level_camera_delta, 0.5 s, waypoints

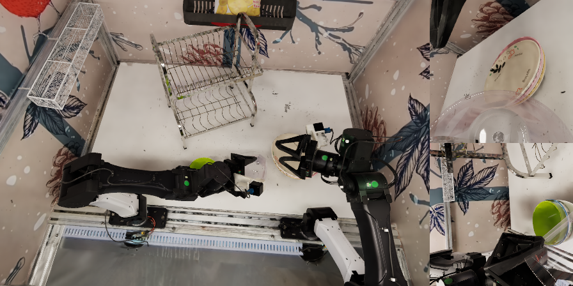R 200 649 313, -86 32 40, 31 95 -8, 90. L 130 750 298, 84 36 41, 5 70 -72, 79. Camera 951, 1 88 47, 100 -1 0

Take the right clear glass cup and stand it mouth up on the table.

R500500500500500500501 L524556498428486527459
